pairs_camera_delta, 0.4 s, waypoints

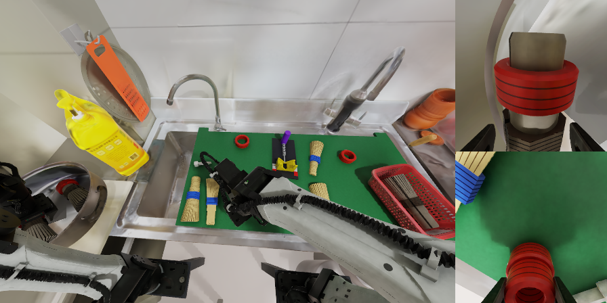R 44 189 481, -3 49 87, 81 -50 31, 40. L -607 232 461, -30 79 53, 49 -35 80, 66. Camera 556, -3 -56 -83

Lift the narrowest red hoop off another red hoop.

R: position x=+5 y=-10 z=-24 rotation rx=-1.6 ry=+1.4 rz=-0.9 grip=-40 | L: position x=+43 y=-61 z=-56 rotation rx=+0.5 ry=+3.7 rz=-0.3 grip=-1
